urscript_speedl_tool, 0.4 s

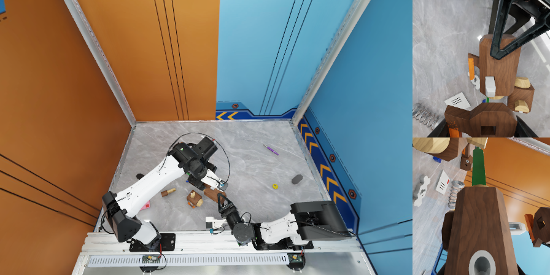R 58 756 265, -41 7 91, -32 -94 -7, 52. L -3 674 309, 30 95 7, -56 23 -80, 61. Camera 892, -1 78 63, 100 2 0

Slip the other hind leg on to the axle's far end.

speedl(in_tool([0.000, 0.000, 0.000, 0.00, 0.00, 0.00]), a=5) # right
rq_move(223) # right
speedl(in_tool([0.000, 0.001, 0.001, 0.00, 0.00, 0.01]), a=5) # left
rq_move(199) # left
